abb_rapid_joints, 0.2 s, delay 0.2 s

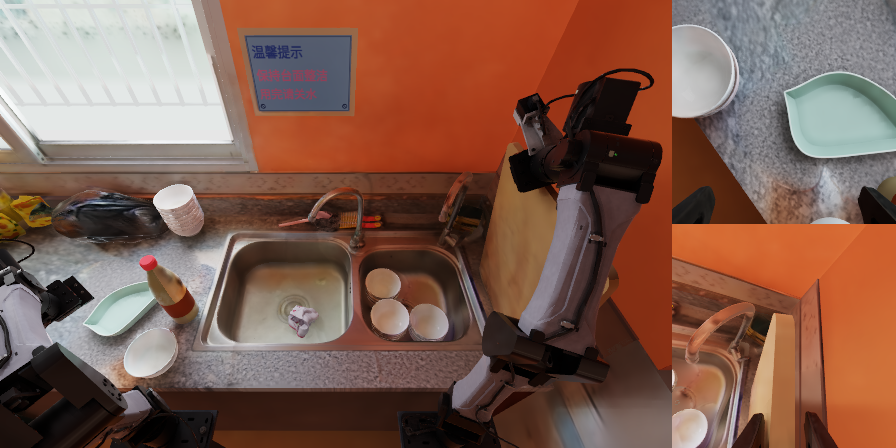R joints -20 95 141 -82 -2 -33, 352 -430 469, 77 -24 -59, 4 -91 41, 26. L joints 50 69 61 -52 0 -4, 187 542 191, 30 39 -87, 81 -59 2, 90. Camera -124 -66 818, 68 0 -73, 0 -100 0
T_ROB_R: MoveAbsJ [-20.2,95.1,141.2,-81.7,-2.2,-33.0], vmax, fine, tool0;
T_ROB_R: g_MoveTo 25.9;
T_ROB_L: MoveAbsJ [50.0,68.9,61.2,-52.1,-0.1,-3.7], vmax, fine, tool0;
T_ROB_L: g_MoveTo 90.1;

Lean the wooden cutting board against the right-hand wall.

T_ROB_R: MoveAbsJ [-18.0,95.7,137.9,-73.6,8.0,-43.6], vmax, fine, tool0;
T_ROB_R: g_MoveTo 33.2;
T_ROB_L: g_MoveTo 90.4;
